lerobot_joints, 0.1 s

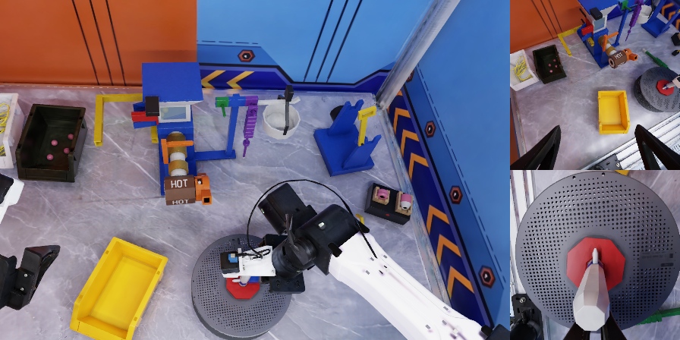R joints 33 79 63 -66 -15 -57, 188 -132 124, -3 27 -96, 100 0 -3, 11. L joints -20 57 90 -79 4 4, 197 220 340, 62 -29 -73, -43 -90 0, 85. Camera 6 2 847, 50 -16 -85, -9 -99 14
{"right_j1.pos": 32.9, "right_j2.pos": 79.0, "right_j3.pos": 62.5, "right_j4.pos": -65.7, "right_j5.pos": -15.0, "right_j6.pos": -56.7, "right_grip.pos": 12, "left_j1.pos": -20.0, "left_j2.pos": 57.0, "left_j3.pos": 90.3, "left_j4.pos": -79.5, "left_j5.pos": 3.8, "left_j6.pos": 3.6, "left_grip.pos": 91}

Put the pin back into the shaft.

{"right_j1.pos": 32.8, "right_j2.pos": 79.0, "right_j3.pos": 62.3, "right_j4.pos": -65.7, "right_j5.pos": -15.8, "right_j6.pos": -56.8, "right_grip.pos": 0, "left_j1.pos": -20.0, "left_j2.pos": 57.0, "left_j3.pos": 90.3, "left_j4.pos": -79.5, "left_j5.pos": 3.8, "left_j6.pos": 3.6, "left_grip.pos": 91}
